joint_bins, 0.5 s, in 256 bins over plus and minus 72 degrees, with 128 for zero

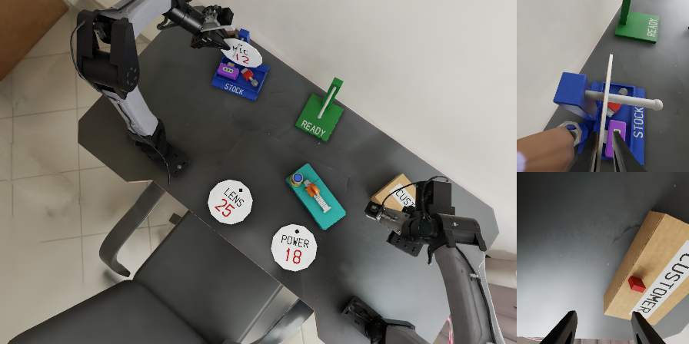R joints 32 87 67 -68 5 -67, 230 -268 114, 5 -5 -100, 99 16 5, 50. L joints 22 98 71 -55 48 83, 347 408 135, 34 -66 -67, -90 -45 -2, 15. Camera -6 7 952, 15 12 -98, 63 -78 0

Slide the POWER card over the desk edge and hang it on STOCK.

178 137 128 143 141 108 139 137 128 138 104 129 142 44
